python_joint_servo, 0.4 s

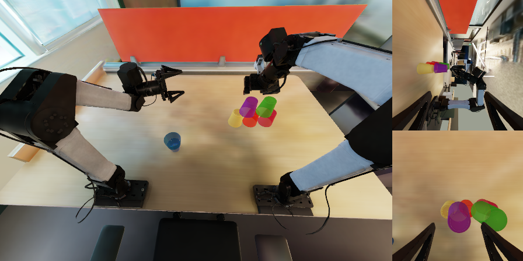R joints 15 92 85 -57 7 13, 377 -229 207, 44 0 -90, 0 -100 0, 82. L joints -10 97 48 47 60 -90, 383 92 247, 34 -94 -2, 2 -1 100, 94. Camera -86 -1 567, 58 4 -82, 4 -100 -2
right.servo_j([0.263, 1.612, 1.476, -0.992, 0.115, 0.228])
right.gripper.move(0.082)
left.servo_j([-0.175, 1.685, 0.832, 0.828, 1.049, -1.575])
left.gripper.move(0.094)

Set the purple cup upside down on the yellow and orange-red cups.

right.servo_j([0.309, 1.469, 1.501, -1.197, 0.133, 0.276])
left.gripper.move(0.095)
